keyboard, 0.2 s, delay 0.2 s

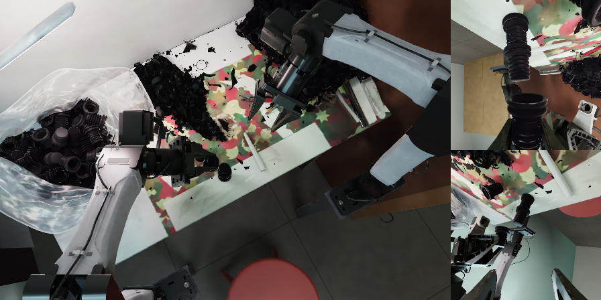R 85 618 255, -45 71 -54, 89 32 -33, 59. L -33 661 172, 83 55 14, -11 -8 99, 28. Camera 798, 0 96 29, 100 0 0

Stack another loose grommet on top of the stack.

R> x1 L> d2 f7 s1 x4
